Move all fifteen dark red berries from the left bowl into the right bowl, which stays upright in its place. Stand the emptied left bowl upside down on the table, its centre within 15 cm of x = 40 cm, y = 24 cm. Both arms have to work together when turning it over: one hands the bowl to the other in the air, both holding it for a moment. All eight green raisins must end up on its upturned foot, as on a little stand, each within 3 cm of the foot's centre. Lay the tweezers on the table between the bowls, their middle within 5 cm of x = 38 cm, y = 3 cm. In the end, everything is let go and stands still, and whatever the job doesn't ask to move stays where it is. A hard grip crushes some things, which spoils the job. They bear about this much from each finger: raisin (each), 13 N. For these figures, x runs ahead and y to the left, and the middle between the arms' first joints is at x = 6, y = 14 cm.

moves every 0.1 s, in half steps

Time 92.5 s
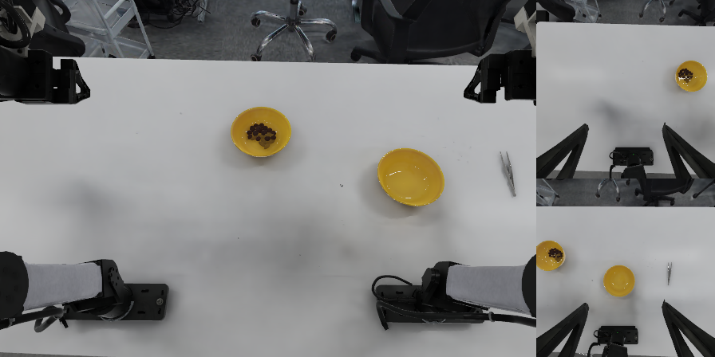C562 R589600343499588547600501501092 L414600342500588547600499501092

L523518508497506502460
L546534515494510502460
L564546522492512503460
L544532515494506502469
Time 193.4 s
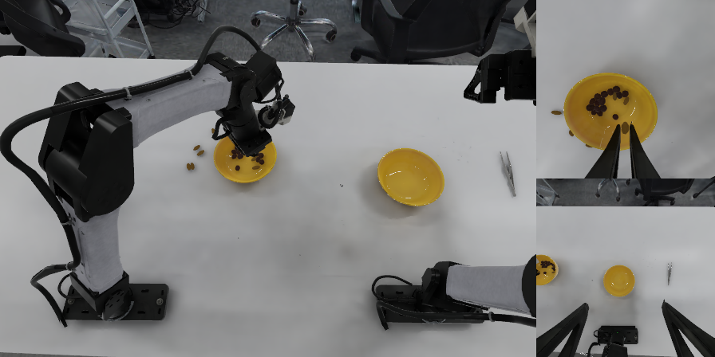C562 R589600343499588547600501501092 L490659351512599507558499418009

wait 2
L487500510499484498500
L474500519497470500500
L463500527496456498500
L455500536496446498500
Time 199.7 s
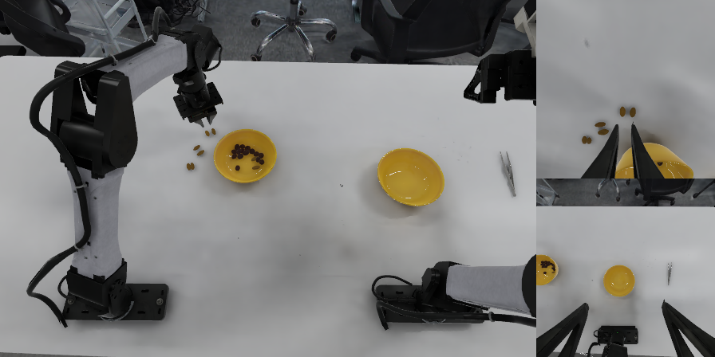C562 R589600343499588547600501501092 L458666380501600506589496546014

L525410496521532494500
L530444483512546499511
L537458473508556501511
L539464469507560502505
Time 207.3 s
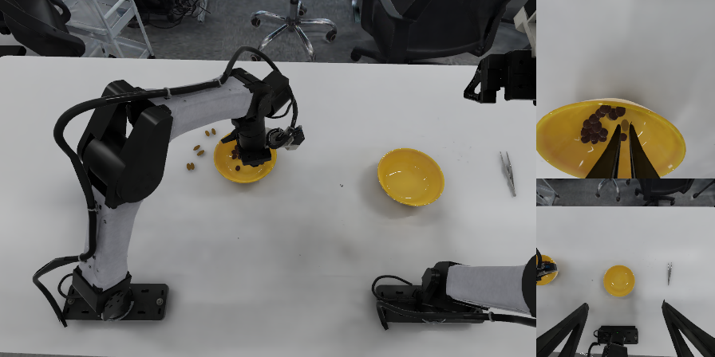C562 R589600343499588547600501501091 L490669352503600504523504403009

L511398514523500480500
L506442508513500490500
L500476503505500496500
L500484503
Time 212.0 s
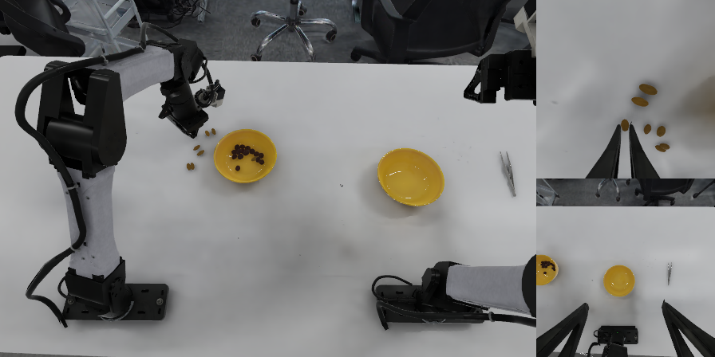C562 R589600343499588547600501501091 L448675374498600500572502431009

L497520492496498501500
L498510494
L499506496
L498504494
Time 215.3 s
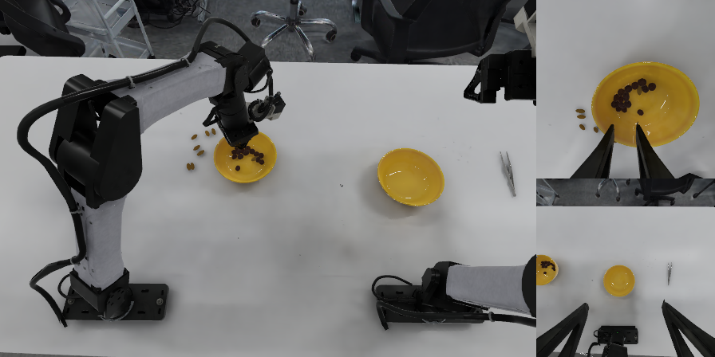C562 R589600343499588547600501501091 L482661359502600507547505412025

L542526486494508502500
L528526497497504502500
L521524502498504501500
L520520500498504501500
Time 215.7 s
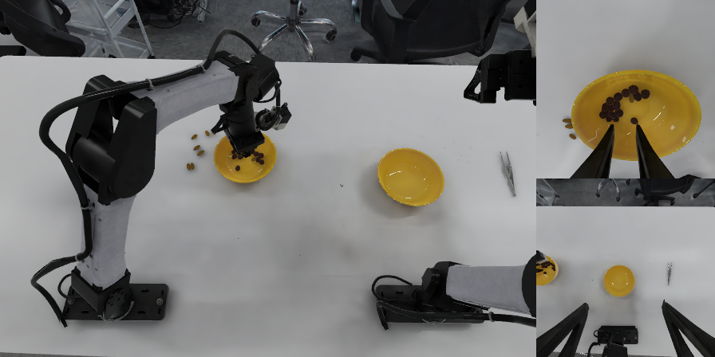C562 R589600343499588547600501501091 L484667357500600503546503411025

L521516502
L521516502
L521514502500504500500
L518516497
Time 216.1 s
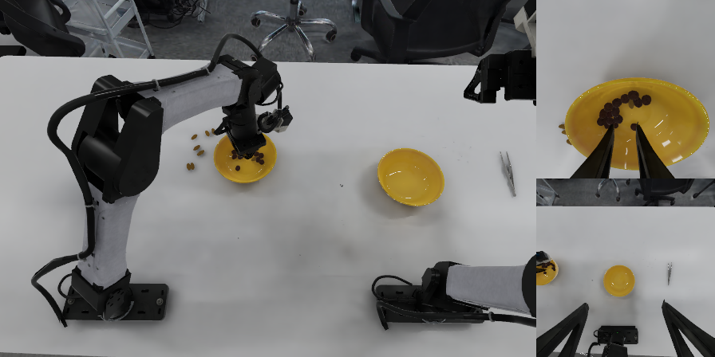C562 R589600343499588547600501501091 L485669357500600503545503411025

L518520497
L517512500
L515508496
L514506495
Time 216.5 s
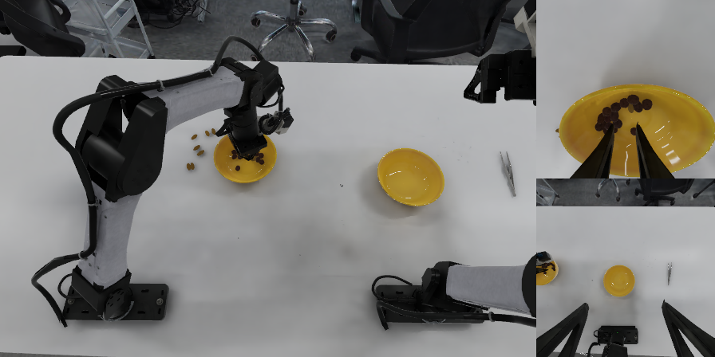C562 R589600343499588547600501501091 L485671357499600503545503411025

L514506495
L514506495
L514506495
L510504497
L507502500
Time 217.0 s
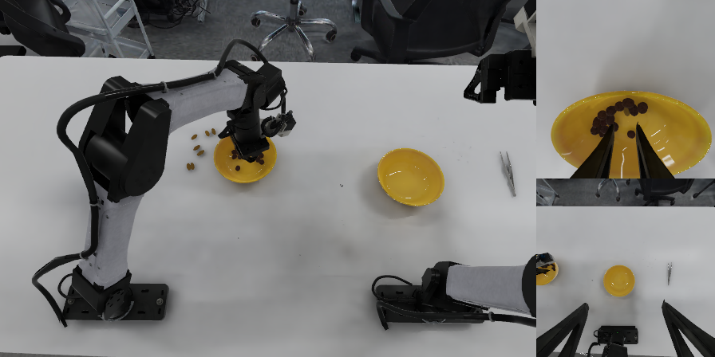C562 R589600343499588547600501501091 L486672356499600502544502410025

L504498502
L502498503
L502496503
L502496503
L502496503
L502496503
L502498503
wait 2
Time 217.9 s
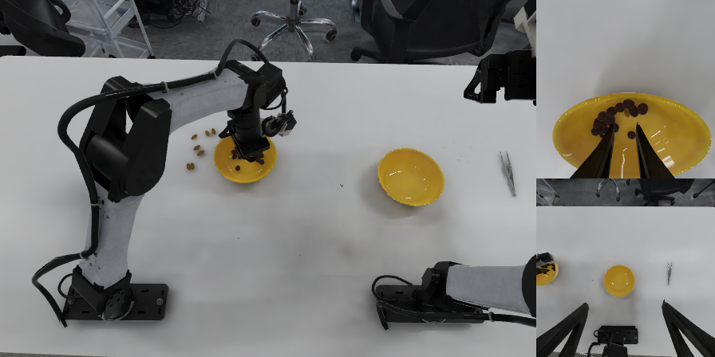C562 R589600343499588547600501501091 L487672357499600503544503410025

hold
L500508500498508501490
L500514500497512502490
L502518499497516502495
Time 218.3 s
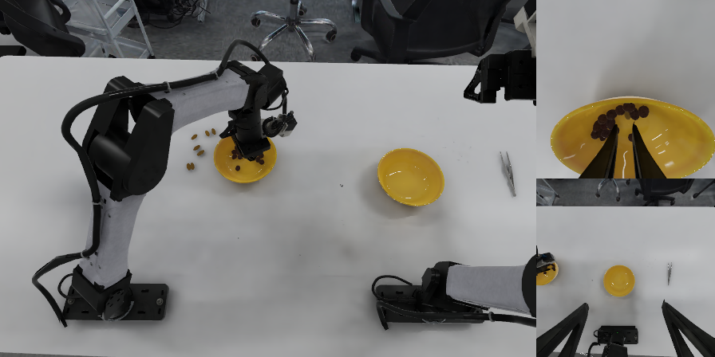C562 R589600343499588547600501501091 L487673357499600502543502410016

L502518499497520502500
L502516499498522501500
L503516500498522501500
L501512502498520501500
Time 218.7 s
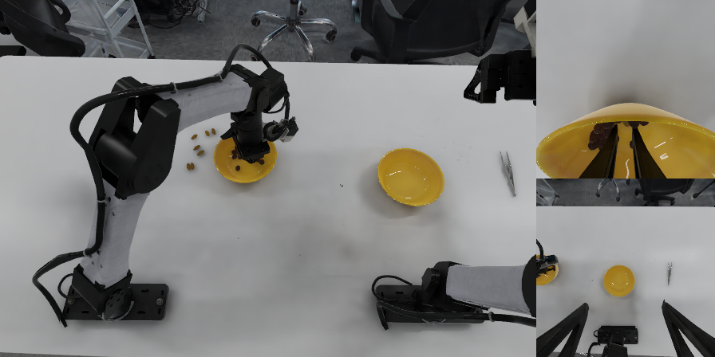C562 R589600343499588547600501501091 L487676357498600501535501406016

L500510500498514501500
L500504500500510500500
L500500500500508500500
L500500500500506500500
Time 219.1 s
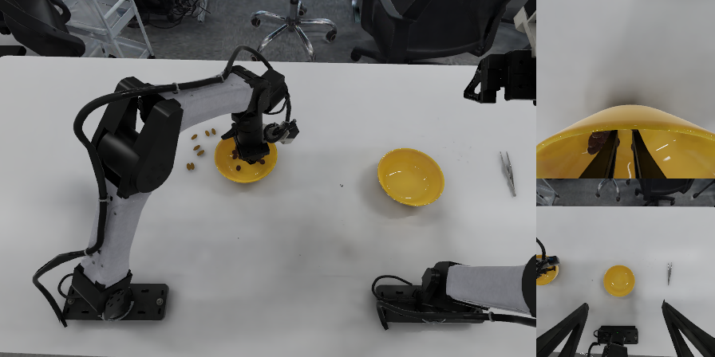C562 R589600343499588547600501501091 L487676357498600500532501405016

L500500500500506500493
L500500500500504500493
hold
hold
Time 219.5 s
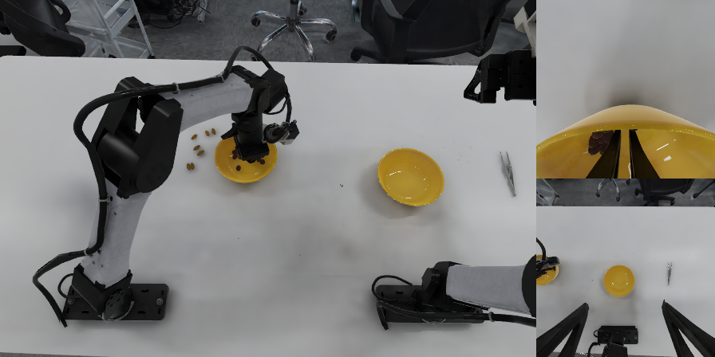C562 R589600343499588547600501501091 L487676357498600500530501405008

hold
hold
L504466505508500494500
L508432511514500489500
L511398514522500483500
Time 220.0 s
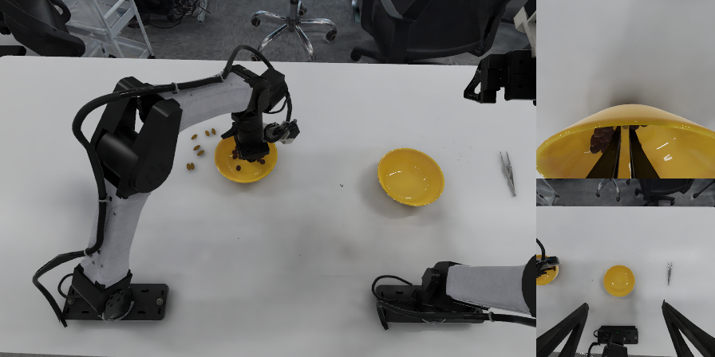C562 R589600343499588547600501501091 L488674357499600502530502405008

L514368519528500477500
L510392513521500482500
L505436506512500489500
L500472500504498495500
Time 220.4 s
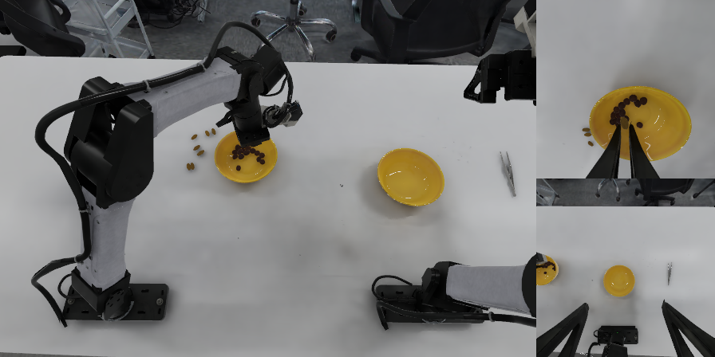C562 R589600343499588547600501501091 L489662360506599512530509405008

L499480498
L499480498
L499480498
L499480498
L499480498
L500482500
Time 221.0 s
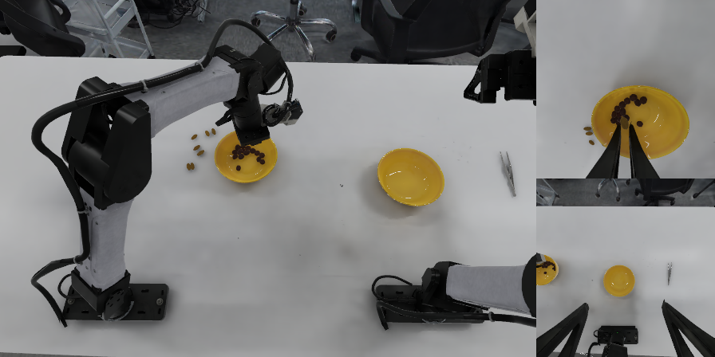C562 R589600343499588547600501501091 L490661360507599513530510405008

L500490500
hold
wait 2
L472500509501496502500
L443498520500492503500
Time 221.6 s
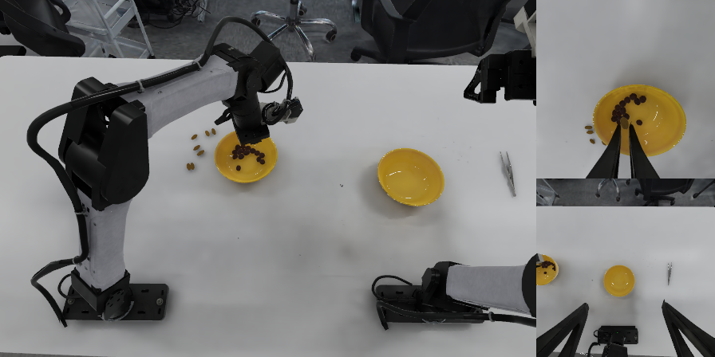C562 R589600343499588547600501501091 L489659361508599513531510406008

L419500525498490504500
L405508526495490506500
L406514520493492508500
L410516517493494508500
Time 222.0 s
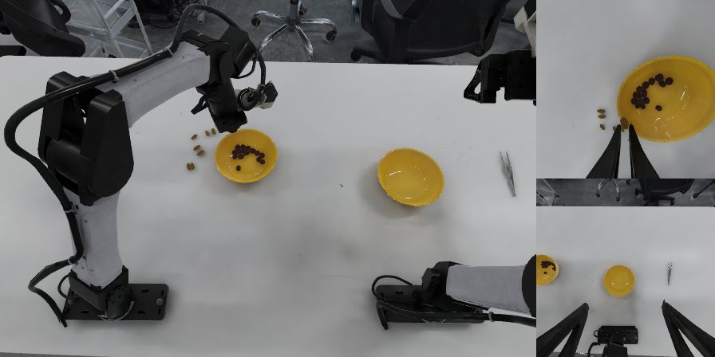C562 R589600343499588547600501501091 L477657366507599514539511409008

L412514518493496508500
L412512518493496508500
L413512520495496506500
L415512523495496506500
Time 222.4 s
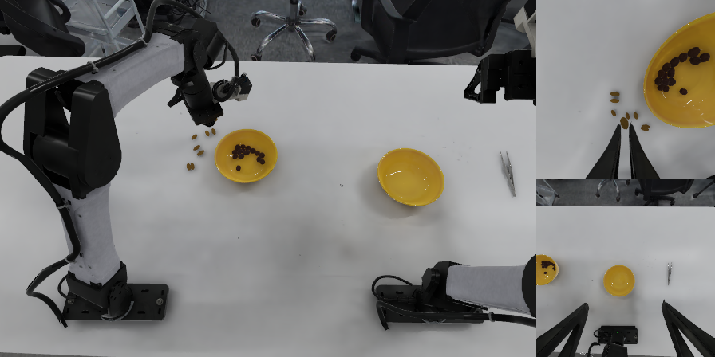C562 R589600343499588547600501501091 L461657371503599512546509412008

L414514524495496506500
L425516523495498506500
L436532525495498506500
L442552523490500507500
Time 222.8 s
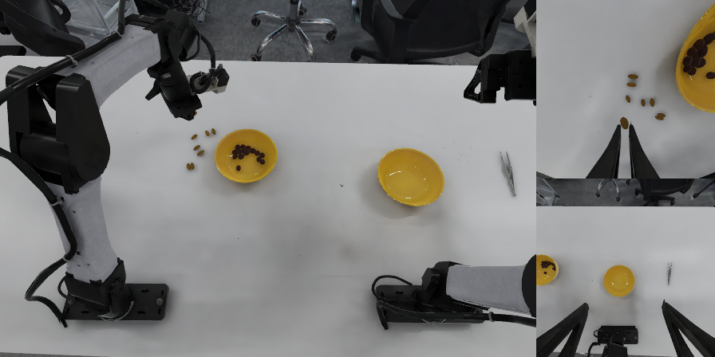C562 R589600343499588547600501501091 L449657375502599512550509414008

L454576515486500508500
L463588507483502508500
L476582505485504506500
L483574500486504505500
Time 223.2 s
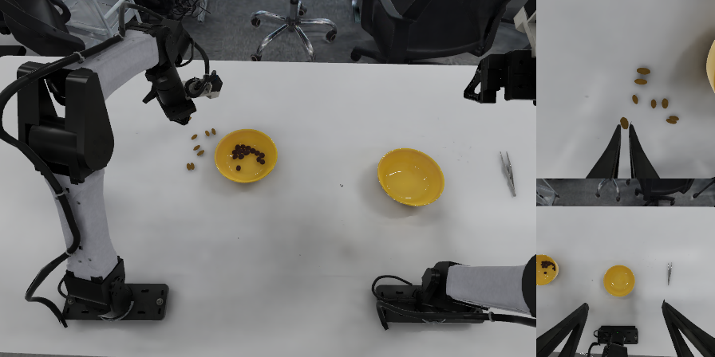C562 R589600343499588547600501501091 L445664376500600507551506414008

L486568501489504506500
L489562498489504506500
L489562496489504506500
L488562494489504506500
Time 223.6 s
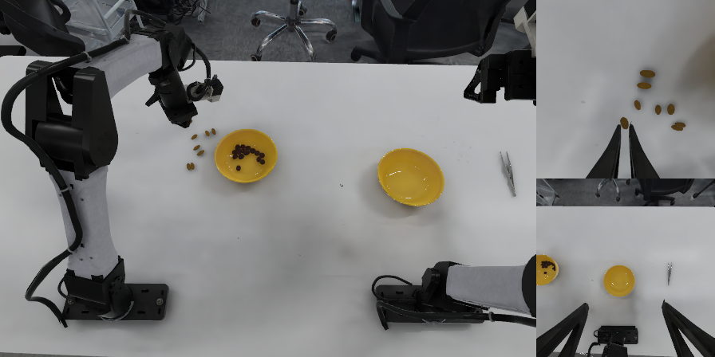C562 R589600343499588547600501501091 L445668377500600506551505414008

L488560494489504506500
L487562490486502505500
L487562490486502505500
L487556490489502506500
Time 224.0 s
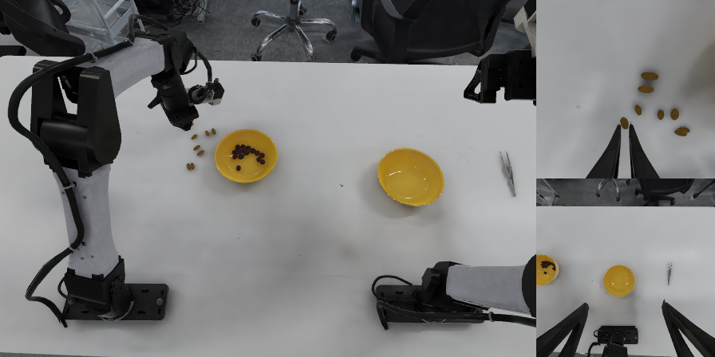C562 R589600343499588547600501501091 L445671377500600504551503414008

L488548491491502504500
L487544490491502504500
L487544490489502506500
L487544490489502506500
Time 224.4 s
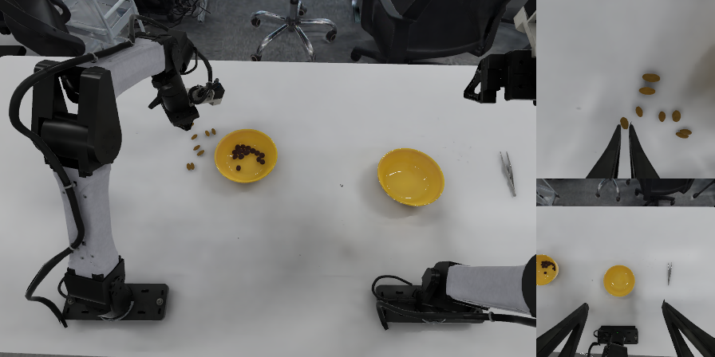C562 R589600343499588547600501501091 L445672378500600504551503414008

L487544490489502506500
L488534491491502504500
L491520494
L495508496
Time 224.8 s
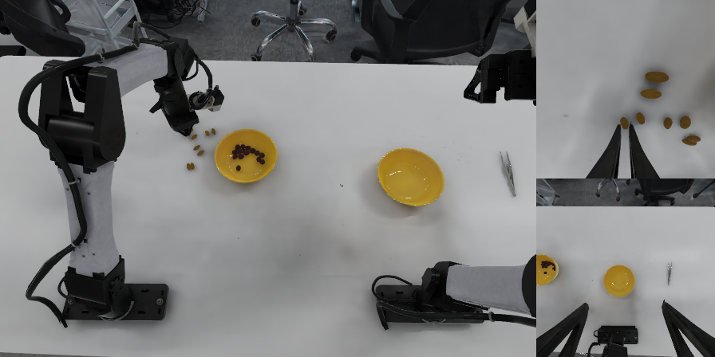C562 R589600343499588547600501501091 L444676377498600500550501414008

L498504497
L499504496
L500504497
L500504497
hold
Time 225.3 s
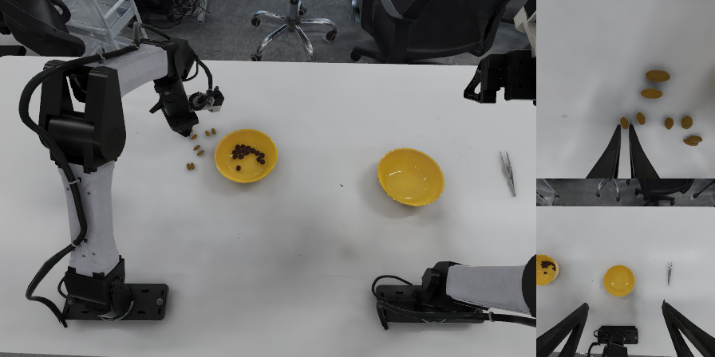C562 R589600343499588547600501501091 L443677376498600499550501413008

hold
hold
hold
R475516504495500504460 L502500499500500500507
R449532508492498509460 L500500500500500500507
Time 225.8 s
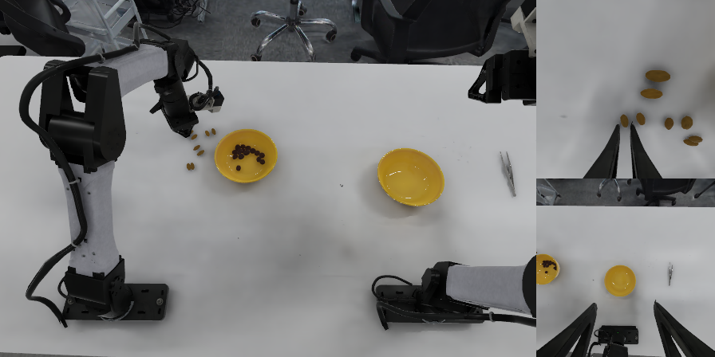C562 R587601343497588547600502503061 L443677376498600499550501413013

R432546509487500512470
R451538504489504508487
R452540506489508508494 L501476504507500500500
R447546509487508510500 L502452509513500498500
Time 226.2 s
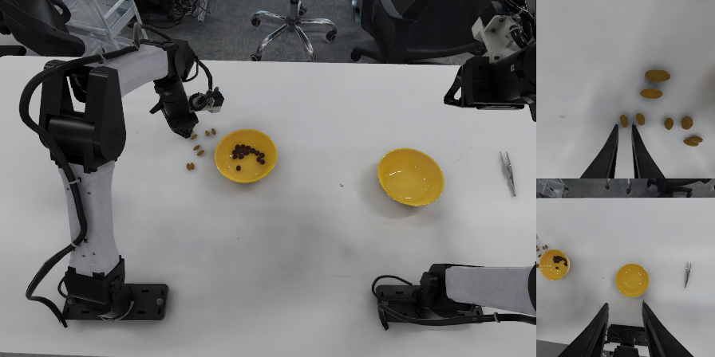C562 R576606344491590542600507506040 L443677376497600499550500413015

R436554511484506512500 L502430513519500496500
R454544509486508508500 L503424518522500496500
R453546507484508509500 L506410521526500495500
R444550509484506509500 L504408519525500494500
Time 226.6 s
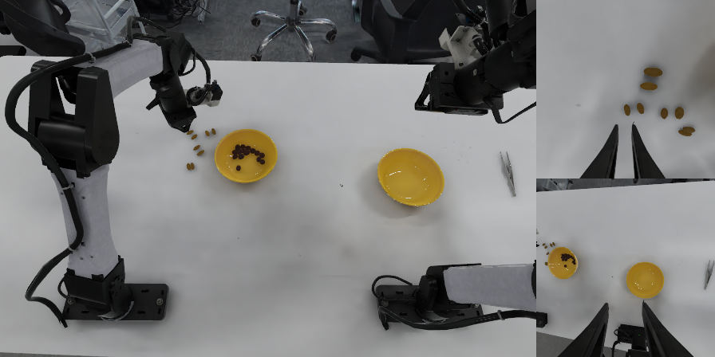C562 R567612346486592537599513506040 L443670377499600506550505413015

R433556510483504510500 L504404515525498494500
R450548507484506509500 L504418512524498495500
R449546505484506509500 L503426500521494492500
R440548507484506509500 L499436488520492487500
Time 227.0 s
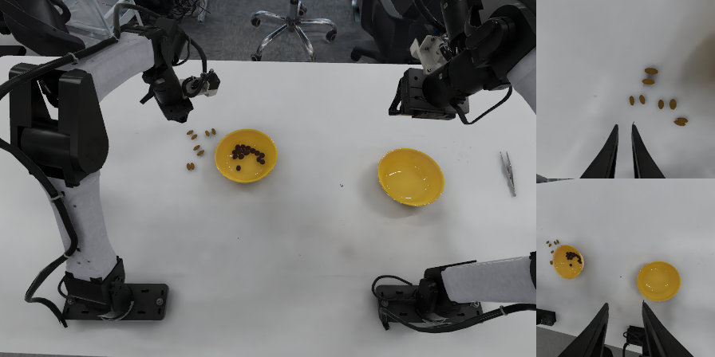C562 R559618347483593532598517505040 L444663378500599513550511414015

R426558508481504512500 L497434480521488484500
R445550503483504510500 L499438486518488484500
R445548503483504510500 L503440480520486483525
R438548504484504512500 L504448475520482480525
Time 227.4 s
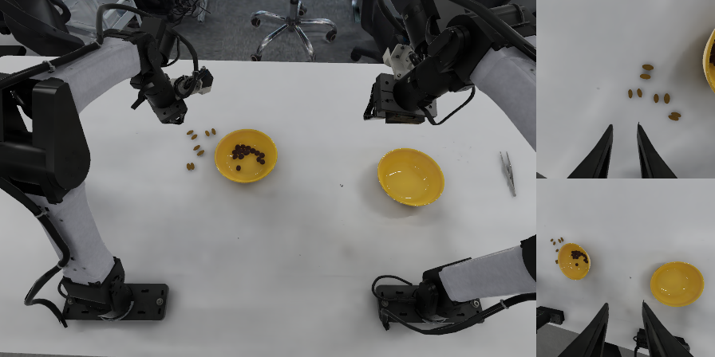C562 R549624349479594526598521504040 L442658375504598521554516417028

R424556505481502514500 L501448464519480476512
R443550500483502510500 L502450476517484480500
R442548499483502510500 L504450475519482478500
R436550501482502513500 L505452469519482476500
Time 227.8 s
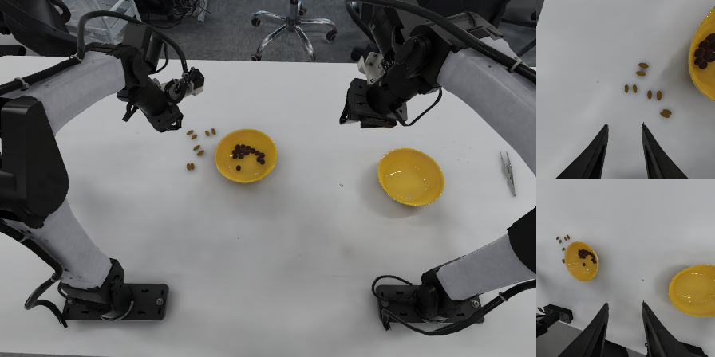C562 R539630351473594521596526504040 L442655370509595529561518423039

R424558502480502513500 L501450462521480474500
R443550497480502510500 L502452473516484478500
R442548496482502509500 L505454474516484478500
R434544502484502512500 L503458470518482477500
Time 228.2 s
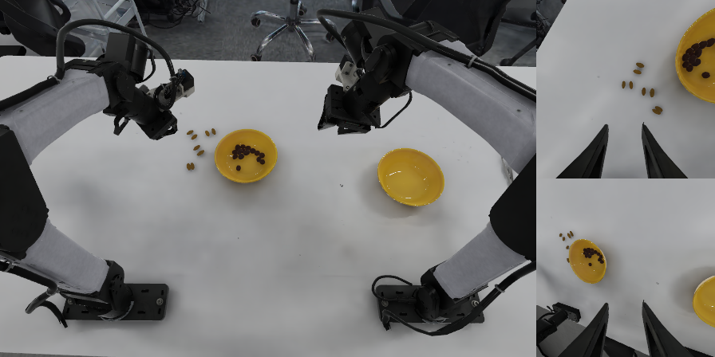C562 R528638352468594514595532502040 L441651364515591538569518430039

R422552503482500513500 L501456462521480474500
R441542501484502512500 L502456473516484478500
R441536504484502512500 L504456472516484478500
R432536509485502514500 L502460469518482477500
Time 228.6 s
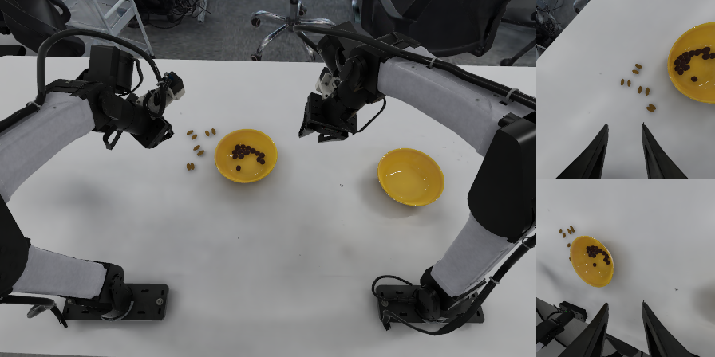C562 R519646352464593506593536500040 L440648359519587546576517437039

R418544511486500515500 L500458460520480473500
R438530507490500513500 L502458473516484478500
R455538506490502510500 L503460470515484476500
R463550510494502509500 L502462466518482474500
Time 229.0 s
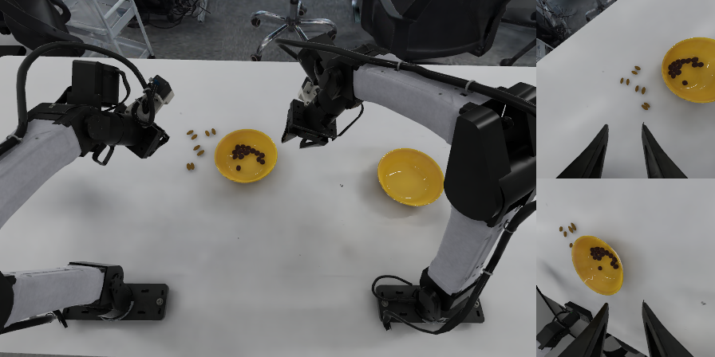C562 R511652353460591502591540499040 L439645354521582553581515444039

R465568506493500508500 L500460460521482474500
R478558491490500503500 L499454458523480470500
R491542482487500500500 L499456458521480472500
R495522486492500499500 L500460460519480471500
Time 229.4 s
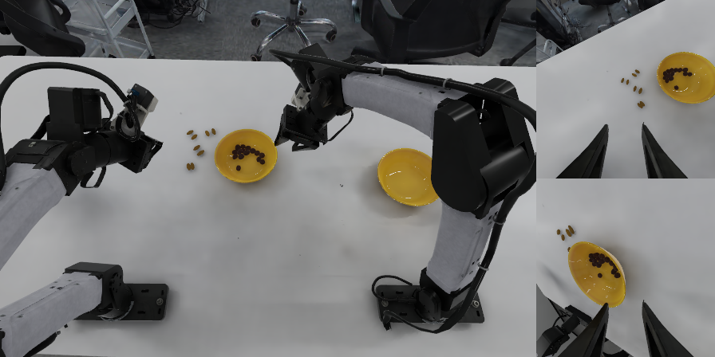C562 R507659355457590502590543498040 L438640347524572565589511455040

R494516489493500500500 L504468475513486478500
R494516489 L503474480511488482500
R496516491 L501476482510490483500
R497516490 L500474480512490483500
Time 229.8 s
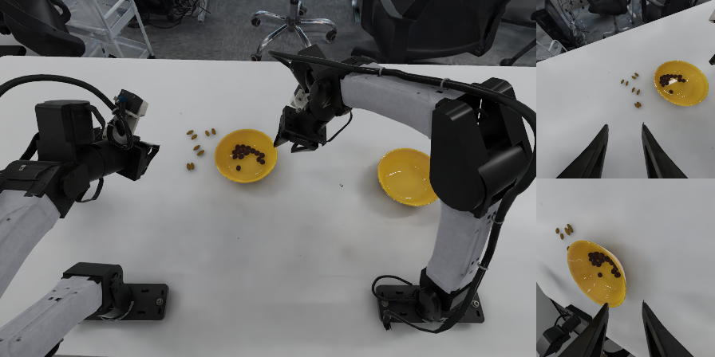C562 R506660355457590500590543498040 L437638343524567570592507461040

R500512493 L501474482512492483500
R499506496 L502478483511492484500
L502478483509492486500
L502476483509492486500
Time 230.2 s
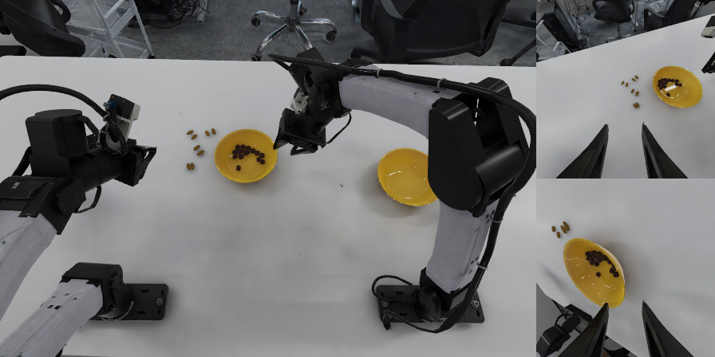C562 R506661354457590499590543497040 L437636340525563574594504465040

L502480486509494488500
L501486492506496491500
L502490496502498493500
L502490496502498493500
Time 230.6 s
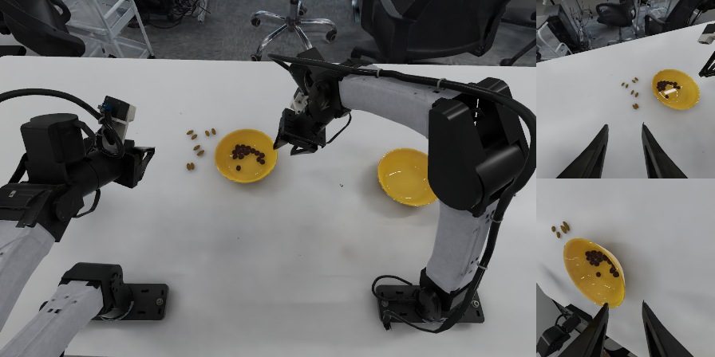C562 R506661354457590499590543497040 L437635340525561576594503467040

L503488498504500495500
L503488498504500495500
L503492498
L503494498
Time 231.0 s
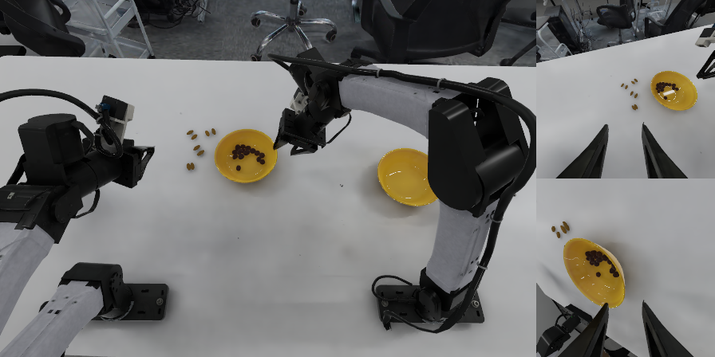C562 R506661354457590499590543497040 L437634339525560576595502467040

L502496499
hold
hold
hold
R493516500
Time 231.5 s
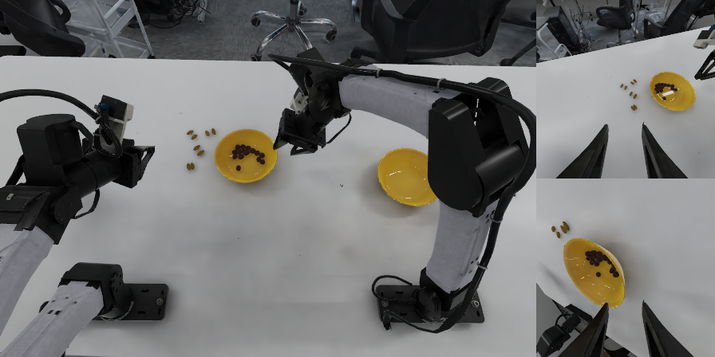C562 R506661354456590499590544497040 L437633339526559576594501467040

R486528501
R483536498
R491526494
R493520498
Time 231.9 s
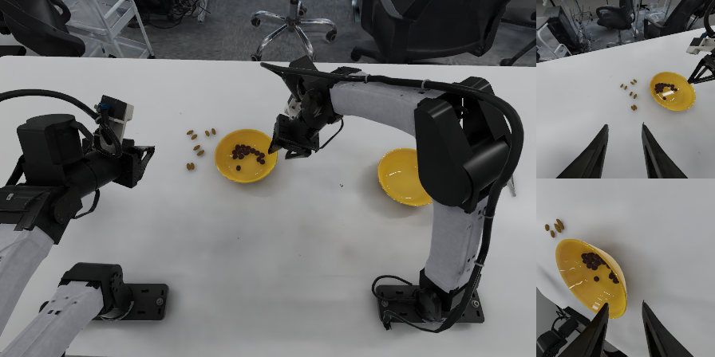C562 R503665354456590499590544498040 L437633339526559576594501467040

R494516502502502499500
R496518501
R496520498
R497520500
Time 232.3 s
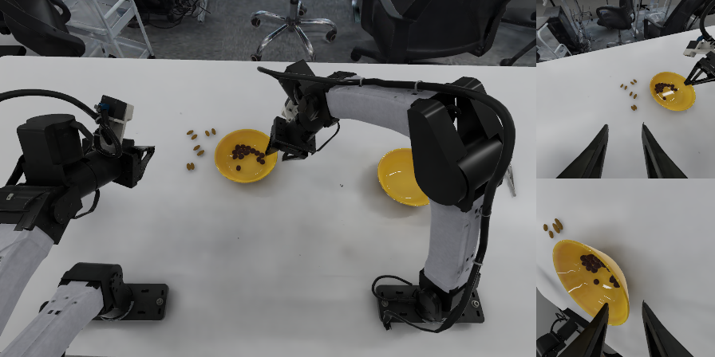C562 R501668354455589499589545498040 L437633339526559576594501467040

R496520501
R498518501
R501512502
R506506501
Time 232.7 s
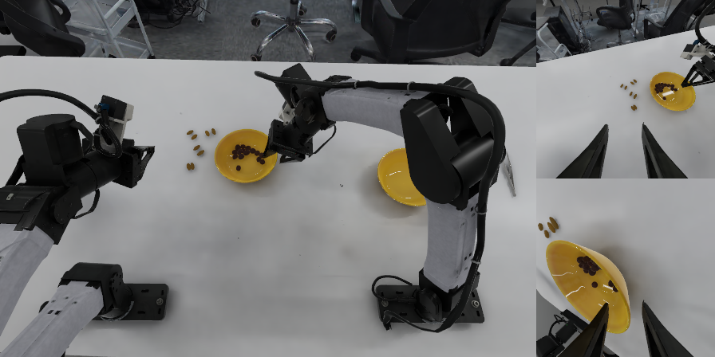C562 R500670354455590499590545498040 L437633339526559576594501467040

R506504501
R506504501
R505502504
R504500502
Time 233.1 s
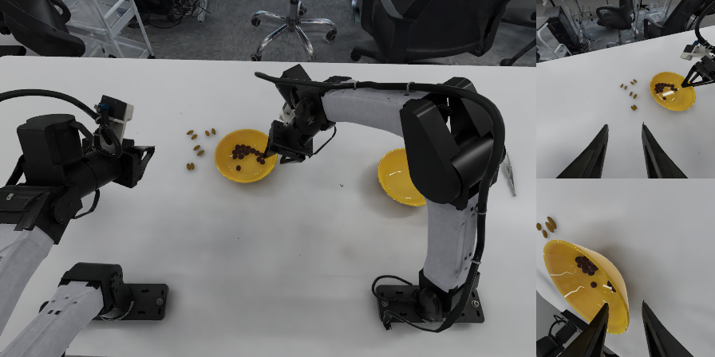C562 R500670354456590499590544498040 L437633339526559576594501467040

R502500503
hold
R501500502502500499460
R500498500502500499460
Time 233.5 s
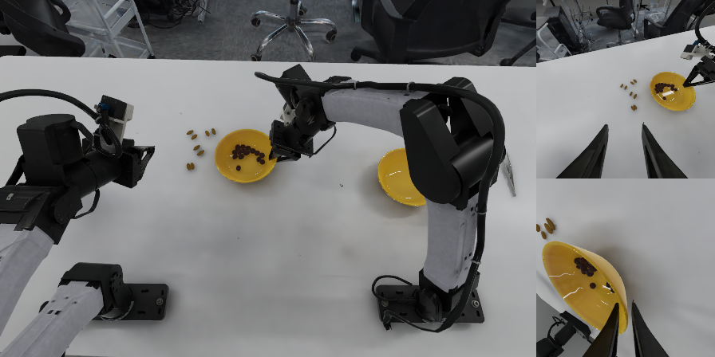C562 R501670354456590499590544497008 L437633339526559576594501467040

R500498500500500500486
hold
hold
hold
R500468500
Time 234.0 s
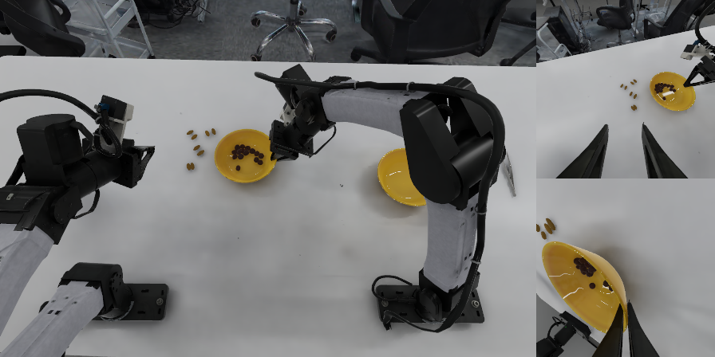C562 R501670354457590499590543497003 L437633339526559576594501467040

R500438500
R498408504
R491384514509500506497
R481392524516500511497
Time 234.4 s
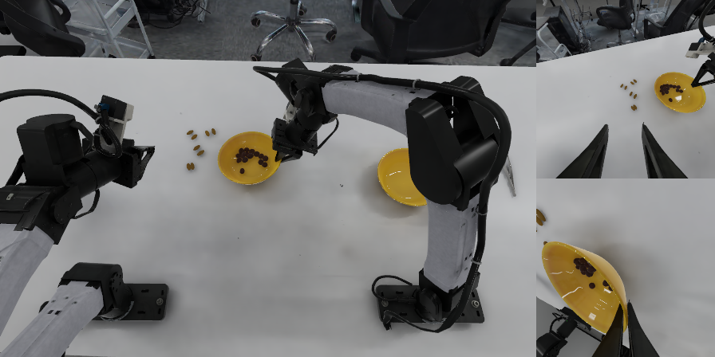C562 R503665351462592494592538495003 L437633339526559576594501467040

R479412526518500514497
R486438518514500512497
R490452513510500510497
R490452513509500508497
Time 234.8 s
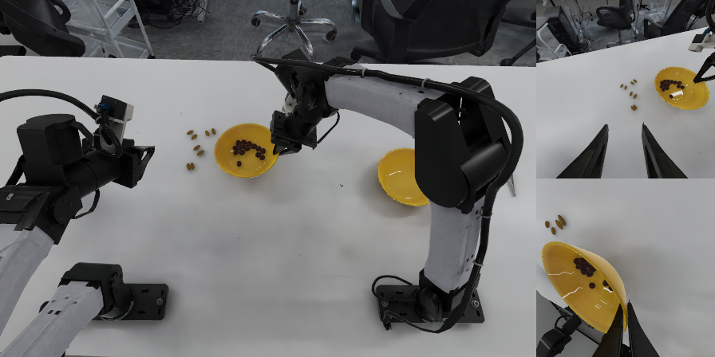C562 R502661352460592496592540496003 L437633339526559576594501467040

R490452513509500508497
R490456513509500508497
R493466510508500507497
R496482505
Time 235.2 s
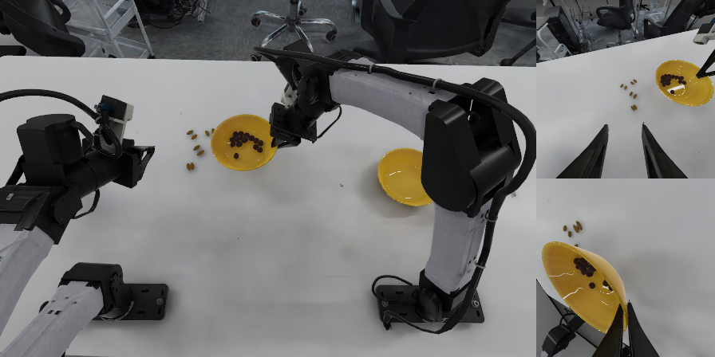C562 R501656354457590500590543498003 L437633339526559576594501467040

hold
hold
hold
R528498501502496496497
R558492504504492492497
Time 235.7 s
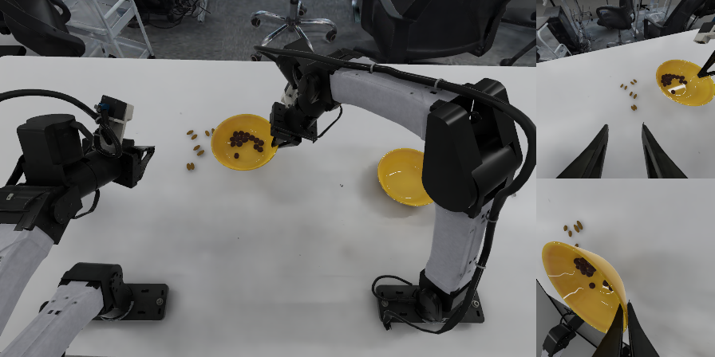C562 R502655353458591499591542498003 L437633339526559576594501467040

R582488506507488490497
R566492508508488491497
R571500502509486488497
R582510496505484484497
